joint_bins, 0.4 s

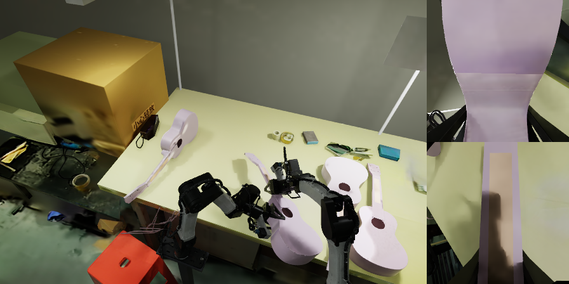R joints 32 122 91 -29 -23 8, 403 26 71, 18 57 -80, 54 -74 -40, 41. L joints -40 100 36 36 42 95, 233 -45 90, 6 -93 -35, -29 32 -90, 67. Camera -387 12 1136, 66 25 -71, 36 -93 0

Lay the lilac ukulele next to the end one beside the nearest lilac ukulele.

128 131 130 136 128 129 0 129 125 125 131 135 128 255
